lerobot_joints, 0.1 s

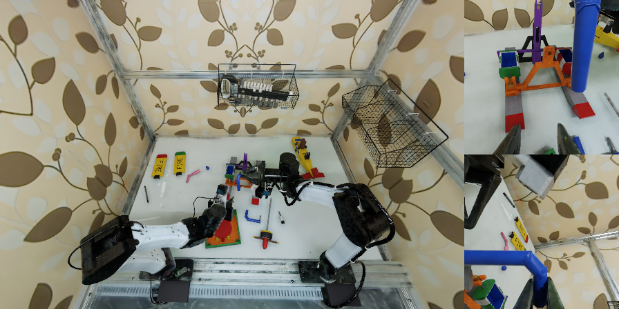R joints 27 96 48 38 -56 -82, 313 9 219, 12 99 -9, 30 5 95, 11. L joints -58 72 20 25 -32 -20, 251 69 130, 84 -37 -39, -37 -93 8, 33. Camera -124 31 871, 64 3 -77, 2 -100 -2
{"right_j1.pos": 26.7, "right_j2.pos": 96.4, "right_j3.pos": 47.7, "right_j4.pos": 38.2, "right_j5.pos": -55.7, "right_j6.pos": -82.1, "right_grip.pos": 12, "left_j1.pos": -57.7, "left_j2.pos": 72.1, "left_j3.pos": 19.8, "left_j4.pos": 24.6, "left_j5.pos": -32.3, "left_j6.pos": -20.4, "left_grip.pos": 35}

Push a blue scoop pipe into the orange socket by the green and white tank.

{"right_j1.pos": 28.2, "right_j2.pos": 103.4, "right_j3.pos": 48.5, "right_j4.pos": 51.9, "right_j5.pos": -58.6, "right_j6.pos": -85.9, "right_grip.pos": 0, "left_j1.pos": -57.7, "left_j2.pos": 72.1, "left_j3.pos": 19.8, "left_j4.pos": 24.6, "left_j5.pos": -32.3, "left_j6.pos": -20.4, "left_grip.pos": 34}
